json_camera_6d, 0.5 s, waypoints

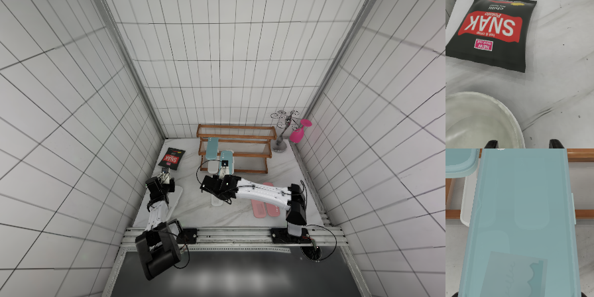R 11 160 755, 5 -14 99, 100 4 -4, 73. L -331 193 863, -5 -29 96, 99 6 8, 35. Camera 889, 0 -65 -76
{"right": {"position": [0.011, 0.160, 0.755], "rotation": [0.035, -0.989, -0.143, 0.998, 0.041, -0.040], "gripper": 0.073}, "left": {"position": [-0.331, 0.193, 0.863], "rotation": [0.084, -0.956, -0.280, 0.995, 0.065, 0.076], "gripper": 0.035}}

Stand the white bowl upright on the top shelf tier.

{"right": {"position": [0.018, 0.101, 0.815], "rotation": [0.026, -0.985, -0.172, 0.998, 0.035, -0.052], "gripper": 0.050}, "left": {"position": [-0.340, 0.196, 0.897], "rotation": [0.086, -0.955, -0.284, 0.995, 0.067, 0.078], "gripper": 0.034}}
